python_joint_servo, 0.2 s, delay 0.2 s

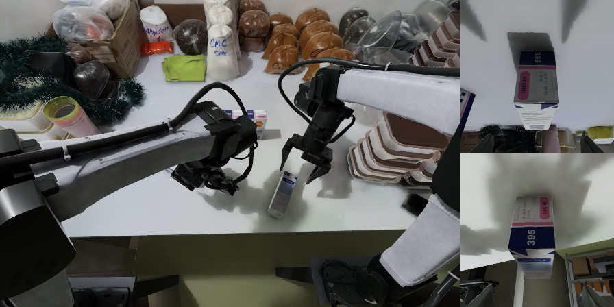R joints 17 112 83 -83 -21 44, 256 -196 99, -42 28 -86, -55 -83 -1, 69. L joints -49 122 99 -78 -28 68, 290 84 97, 27 42 -87, -84 54 -1, 70. Camera 55 -7 563, 50 -4 -86, -7 -100 0
right.servo_j([0.299, 1.955, 1.455, -1.448, -0.374, 0.759])
right.gripper.move(0.069)
left.servo_j([-0.851, 2.127, 1.720, -1.353, -0.481, 1.192])
left.gripper.move(0.070)

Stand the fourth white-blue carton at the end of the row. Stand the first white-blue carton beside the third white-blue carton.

right.servo_j([0.339, 1.972, 1.349, -1.333, -0.373, 0.750])
right.gripper.move(0.070)
left.servo_j([-0.811, 2.114, 1.580, -1.205, -0.487, 1.241])
